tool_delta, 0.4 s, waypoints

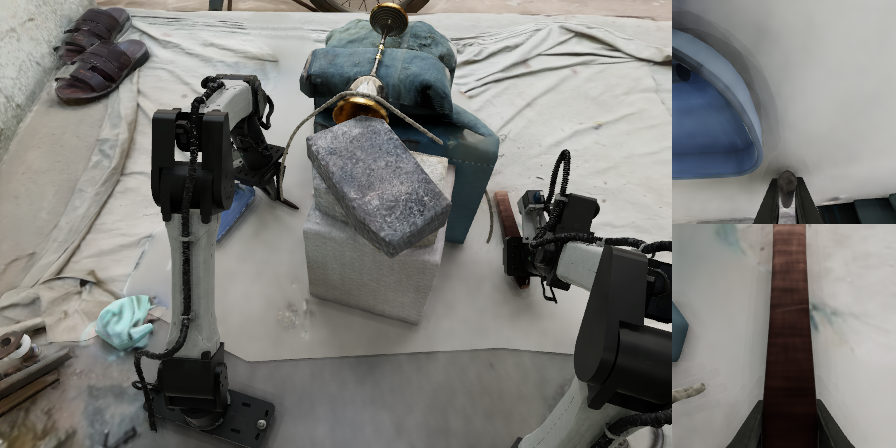R 337 759 457, 0 83 56, 100 0 0, 33. L -132 761 607, 23 96 -15, 53 0 85, 11. Camera 782, 0 82 57, 100 1 0

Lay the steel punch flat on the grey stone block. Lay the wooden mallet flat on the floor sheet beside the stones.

R460453424474501537467 L540508420498514510489
